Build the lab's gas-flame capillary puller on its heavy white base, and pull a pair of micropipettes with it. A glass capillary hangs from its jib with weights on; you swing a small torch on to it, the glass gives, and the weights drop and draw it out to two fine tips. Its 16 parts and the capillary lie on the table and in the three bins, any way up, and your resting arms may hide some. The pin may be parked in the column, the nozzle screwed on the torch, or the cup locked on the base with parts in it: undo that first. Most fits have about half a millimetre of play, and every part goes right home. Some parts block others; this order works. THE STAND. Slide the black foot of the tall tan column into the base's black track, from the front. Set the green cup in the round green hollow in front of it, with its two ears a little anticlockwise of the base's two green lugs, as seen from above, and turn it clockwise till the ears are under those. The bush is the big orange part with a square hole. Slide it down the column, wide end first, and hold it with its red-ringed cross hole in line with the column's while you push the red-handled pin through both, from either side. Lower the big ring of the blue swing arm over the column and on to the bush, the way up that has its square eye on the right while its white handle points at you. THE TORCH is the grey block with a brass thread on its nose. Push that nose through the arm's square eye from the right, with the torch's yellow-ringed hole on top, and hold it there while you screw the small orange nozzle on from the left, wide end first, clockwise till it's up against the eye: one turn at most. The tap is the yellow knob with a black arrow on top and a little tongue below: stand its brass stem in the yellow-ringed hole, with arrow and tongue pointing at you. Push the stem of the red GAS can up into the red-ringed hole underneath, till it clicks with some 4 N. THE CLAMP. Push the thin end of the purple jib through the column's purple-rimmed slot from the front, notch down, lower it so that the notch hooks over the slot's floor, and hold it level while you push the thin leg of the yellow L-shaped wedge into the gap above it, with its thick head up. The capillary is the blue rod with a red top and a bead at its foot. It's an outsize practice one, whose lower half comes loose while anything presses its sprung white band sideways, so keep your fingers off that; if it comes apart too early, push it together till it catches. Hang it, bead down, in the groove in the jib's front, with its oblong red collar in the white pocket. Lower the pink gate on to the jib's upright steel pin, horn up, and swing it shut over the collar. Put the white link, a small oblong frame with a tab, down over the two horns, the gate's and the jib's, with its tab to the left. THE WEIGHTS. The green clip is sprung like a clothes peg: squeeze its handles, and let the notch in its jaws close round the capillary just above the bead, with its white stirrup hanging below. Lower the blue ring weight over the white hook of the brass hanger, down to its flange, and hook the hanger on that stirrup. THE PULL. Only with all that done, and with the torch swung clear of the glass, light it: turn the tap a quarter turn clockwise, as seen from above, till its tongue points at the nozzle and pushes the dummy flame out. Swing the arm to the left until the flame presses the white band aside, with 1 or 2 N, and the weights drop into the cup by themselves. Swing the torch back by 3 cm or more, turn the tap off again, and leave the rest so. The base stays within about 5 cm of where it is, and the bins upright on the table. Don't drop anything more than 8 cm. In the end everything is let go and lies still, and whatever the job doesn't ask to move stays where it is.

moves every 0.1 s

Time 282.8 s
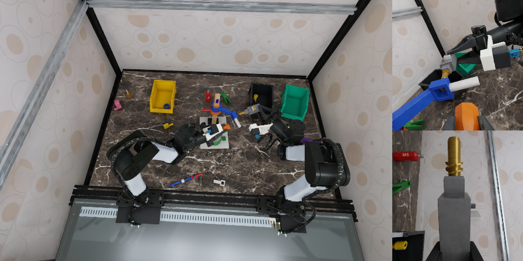C562 R564700379443499582501400500024 L527700353592502540537533413023

L507497501502502499500
L508497501
L508498501
L506500500
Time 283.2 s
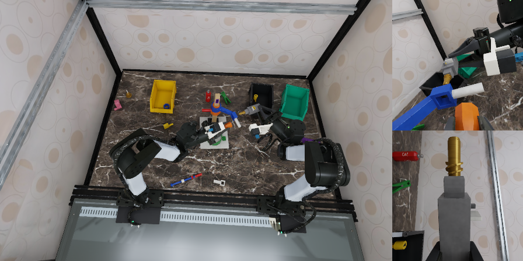C562 R564700379443499582501400499024 L529699354592501539537534413023

L503501498
L501501498
L500501498
L500501497
L500501498
L500501498
L500501498
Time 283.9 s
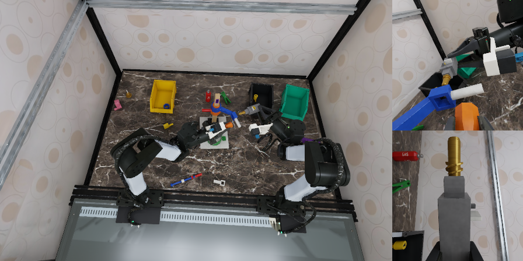C562 R564700379443499582501400499024 L530699354592501539536534413023

L500500498
hold
hold
L499501498
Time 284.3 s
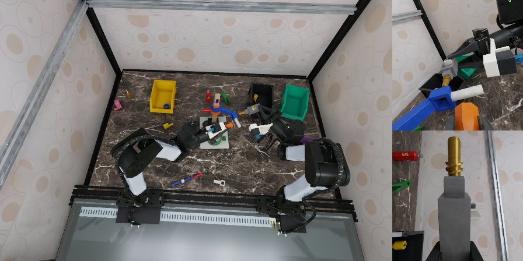C562 R564700379443499582501400499024 L530699354592501539536534413023

L499501499
L499502499
L499502499
L499502499
L499502499
L499502499
L499502499
hold
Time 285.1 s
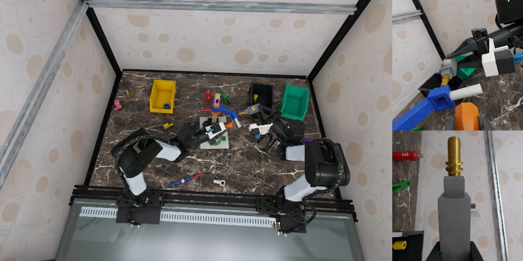C562 R564700379443499582501400499024 L530699354592501538536534413023

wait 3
R498500499501500499490 L503499501
R496499498 L507499502500501499500
R496499498 L507499502
R497499498 L508498504
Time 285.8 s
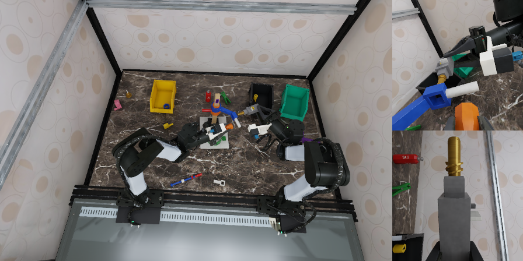C562 R563700378442499581501400499024 L530701353593502538535533412023

R498499497 L510494506
R498499497 L510491506
R497500496 L512492507501501497500
R496502495501501499490 L512494506
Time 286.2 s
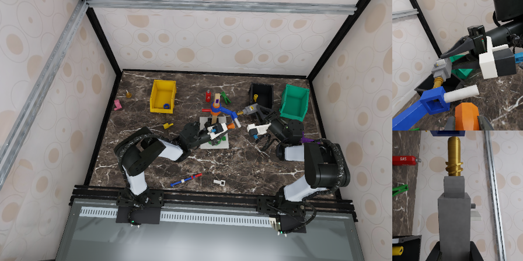C562 R561699378441498581501400498024 L532701354593502537534534412023

R497503495 L511494506
R499502496 L508492505
R501501498 L506491505
R502501498 L505492505
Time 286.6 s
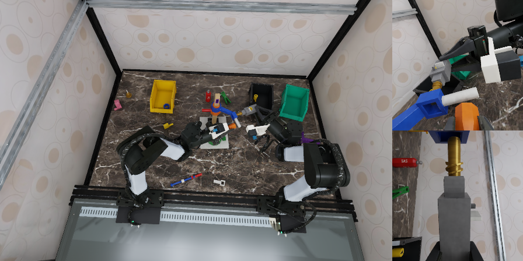C562 R560699377441498581501400498024 L534701354593502537534534412023

R501501498 L505492505
R501501498 L504492505
R501501498 L503493503
L502497502
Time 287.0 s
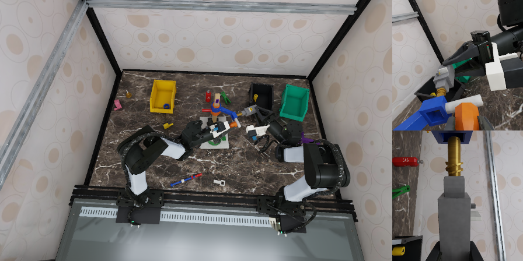C562 R560700377442498581500400498024 L535700355593500537535534412023

hold
hold
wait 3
R498500500
R496500499
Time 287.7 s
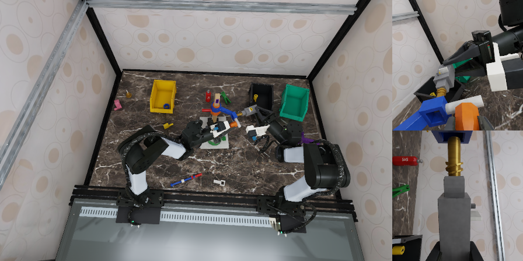C562 R560700377442498582500400497024 L535700355593500537535533412023

R495500498
R494500498
R494500498
R494500498
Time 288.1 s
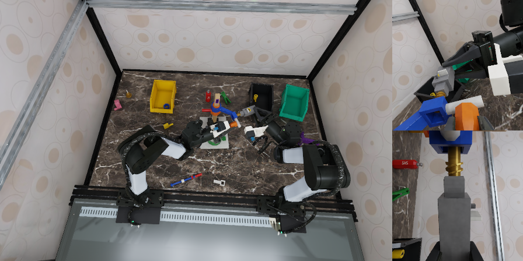C562 R558700376442498581500400497024 L535700355593500537535533412023

R494501498499501501490
R494501498
R494501498
R495500499
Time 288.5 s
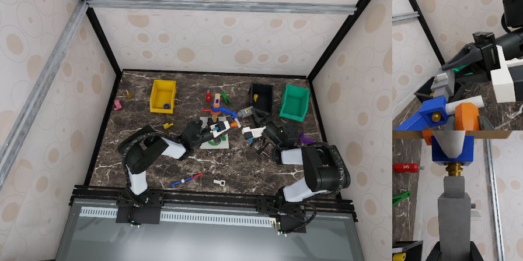C562 R556700375442498581500400497024 L535700355593500537535533412023

R494500498
R494501498499500501490
R496501498
hold
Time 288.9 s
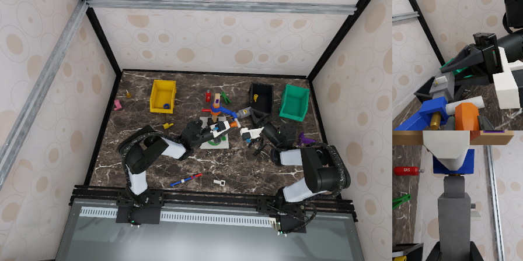C562 R554700374442498581500400498024 L535700355593500537535533412023

hold
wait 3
R499500501501500500490
R499499501502500499490
R499500500
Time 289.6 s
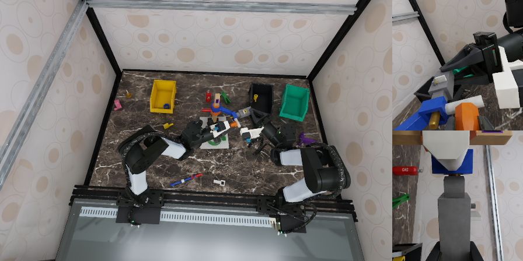C562 R554699374442497581500400497024 L535700355593500537535533412023

R499501500
R498501500
R497502500
R496502500
